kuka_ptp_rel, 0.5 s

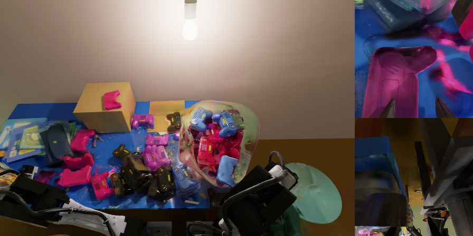R joints -53 85 41 -78 -16 35, 93 -186 51, -9 57 -82, -99 2 12, 30. L joints 81 139 111 -61 42 84, 184 588 24, 65 -8 -75, -8 -100 5, 45. Camera -105 -8 817, 64 2 -77, 0 -100 -3

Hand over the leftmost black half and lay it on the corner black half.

R: PTP_REL {A1 1.98, A2 -15.86, A3 8.59, A4 -11.81, A5 0.65, A6 3.96}
R: GRIP(29.7)
L: PTP_REL {A1 -1.55, A2 -0.68, A3 -1.40, A4 2.44, A5 0.10, A6 -1.52}
L: GRIP(45.8)
